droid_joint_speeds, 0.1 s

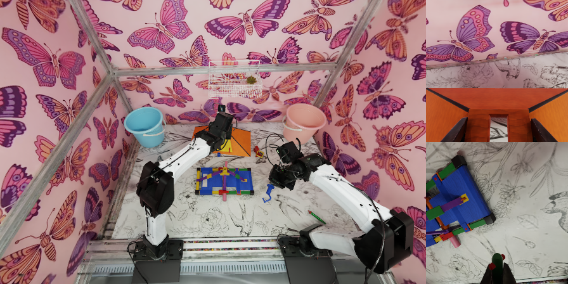R joints 21 71 59 -61 -8 52, 227 -189 156, 20 23 -95, -47 -83 -30, 7. L joints -39 110 97 -21 -25 -15, 478 26 254, 85 -12 -51, -15 -99 -1, 56. Camera -118 65 872, 63 0 -78, -2 -100 -2

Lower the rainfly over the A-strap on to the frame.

[-0.36, 0.06, -0.14, 0.22, -0.24, -0.23, 1.00, -0.15, -0.16, -0.09, -0.13, -0.12, -0.11, 0.57]
